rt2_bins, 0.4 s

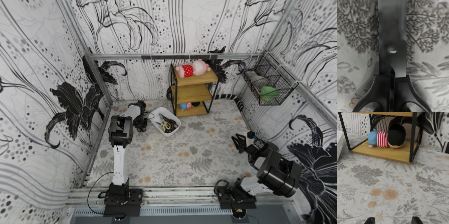R 293 -362 132, 87 47 -16, 48 -88 -2, 36. L 445 261 17, 4 3 -100, 1 -100 -3, 16. Camera -128 62 893, 64 -1 -77, -1 -100 -1

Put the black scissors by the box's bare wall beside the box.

0 128 128 128 128 128 128 152 128 128 128 129 127 128 172
